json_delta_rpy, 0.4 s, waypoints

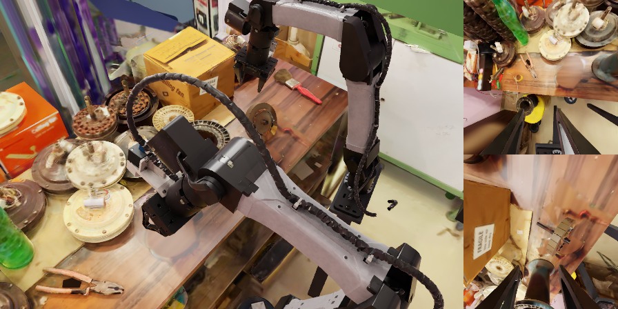R 363 -299 171, 14 1 -99, -99 -2 -14, 56. L 280 222 284, 57 11 -81, -11 -97 -21, 47. Camera -11 487 879, 31 -57 -76, -87 -48 0

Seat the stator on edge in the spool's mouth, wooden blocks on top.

{"right": {"position": {"x": 5.8, "y": -2.7, "z": -14.6}, "rotation": {"roll": -0.2, "pitch": 2.6, "yaw": -10.8}}, "left": {"position": {"x": -5.2, "y": 25.3, "z": 15.2}, "rotation": {"roll": -8.2, "pitch": 5.3, "yaw": 1.5}}}
